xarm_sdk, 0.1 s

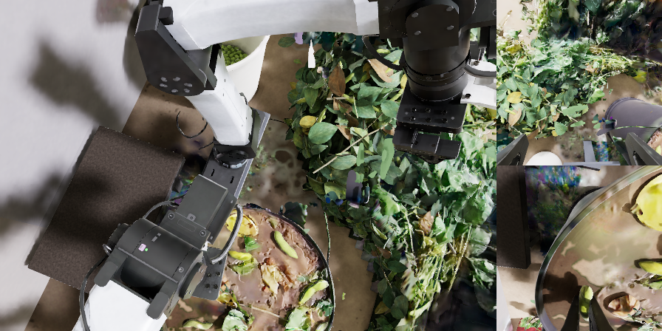R 33 -1 337, 0 -1 -100, 99 15 0, 11. L 277 277 494, 45 0 -89, -1 -100 0, 95. Camera 119 20 962, -10 25 -96, 94 35 -1
right.set_servo_cartesian([33.4, -1.2, 337.2, 179.9, 0.8, 98.8])
right.set_gripper_position(96)
left.set_servo_cartesian([276.8, 277.4, 493.7, -179.9, -26.6, -0.4])
left.set_gripper_position(850)

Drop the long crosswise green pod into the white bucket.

right.set_servo_cartesian([32.9, -2.3, 369.9, 179.8, 0.4, 98.9])
right.set_gripper_position(87)
left.set_servo_cartesian([276.8, 277.3, 493.8, -179.9, -26.6, -0.4])
